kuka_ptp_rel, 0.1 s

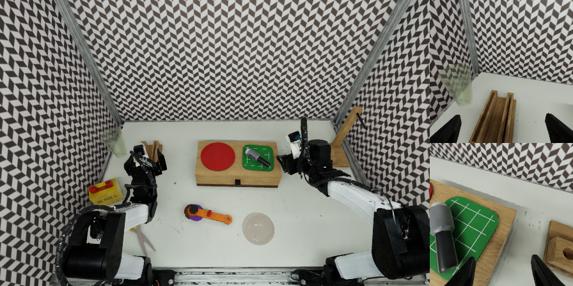R joints 8 83 46 4 -11 -10, 410 -210 150, 77 31 -55, 39 -92 3, 61. L joints -4 82 23 53 -20 -1, 398 335 180, 96 27 -11, 27 -96 -1, 95. Camera -119 57 879, 63 1 -77, 0 -100 -2

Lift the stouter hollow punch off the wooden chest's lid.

R: PTP_REL {A1 1.83, A2 2.82, A3 6.80, A4 -7.18, A5 -0.20, A6 -1.31}
R: GRIP(60.2)
